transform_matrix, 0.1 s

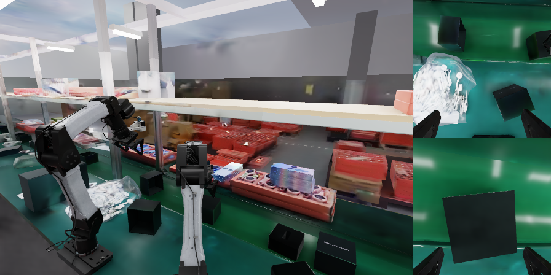R 430 8 111, 30 -8 -95, 5 -99 10, 95. L 272 281 314, 46 2 -89, 1 -100 -2, 95. Camera -316 -467 593, 83 51 -24, 53 -85 0
right matrix: 0.953 0.050 0.298 0.430 0.079 -0.993 -0.084 0.008 0.292 0.104 -0.951 0.111; gripper: 0.095
left matrix: 0.885 0.012 0.465 0.272 0.003 -1.000 0.020 0.281 0.465 -0.017 -0.885 0.314; gripper: 0.095

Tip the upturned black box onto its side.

right matrix: 0.958 0.095 0.271 0.424 0.139 -0.979 -0.149 0.007 0.251 0.181 -0.951 0.108
left matrix: 0.885 0.012 0.465 0.272 0.003 -1.000 0.020 0.281 0.465 -0.016 -0.885 0.314
